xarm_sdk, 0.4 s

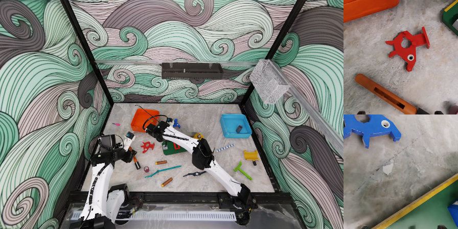R 367 38 73, 51 -41 -76, -25 -91 33, 61. L 228 286 138, 56 -28 -78, -47 -88 -2, 62. Camera -135 54 887, 65 0 -76, 1 -100 1
right.set_servo_cartesian([366.8, 37.8, 73.3, 156.4, -34.3, -1.3])
right.set_gripper_position(550)
left.set_servo_cartesian([227.9, 285.9, 137.8, -178.4, -39.0, -28.8])
left.set_gripper_position(553)

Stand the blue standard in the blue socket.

right.set_servo_cartesian([376.3, 46.7, 70.0, 159.9, -48.0, -9.8])
right.set_gripper_position(544)
left.set_servo_cartesian([227.7, 286.2, 137.4, -178.4, -39.0, -28.7])
left.set_gripper_position(544)
